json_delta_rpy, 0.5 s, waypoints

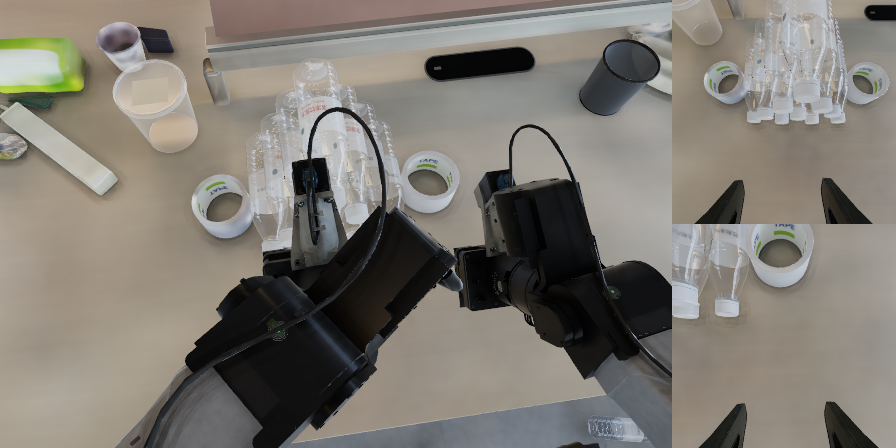R 268 -199 134, 46 0 -89, 0 -100 0, 56. L 271 3 230, 63 0 -77, 1 -100 1, 56. Camera 101 10 700, 40 -6 -91, -14 -99 0

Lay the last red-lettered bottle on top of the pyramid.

{"right": {"position": {"x": 0.1, "y": -0.4, "z": 0.2}, "rotation": {"roll": -0.3, "pitch": -0.2, "yaw": -0.2}, "grip": 0.61}, "left": {"position": {"x": 0.7, "y": -0.1, "z": -3.7}, "rotation": {"roll": 0.8, "pitch": 0.0, "yaw": 0.1}, "grip": 0.61}}
